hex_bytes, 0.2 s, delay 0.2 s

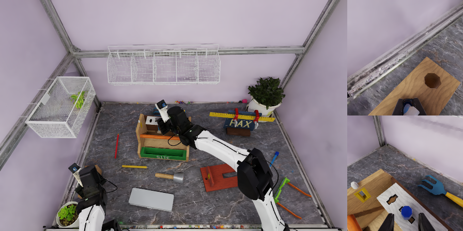R -78 673 538, -59 41 70, 77 1 64, 27. L -399 785 280, -60 61 51, 64 0 77, 8. Camera 872, -1 77 64, 100 2 0

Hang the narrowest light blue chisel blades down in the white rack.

8017C06FF7AA8BF8A982E9878016CD800800800FFF
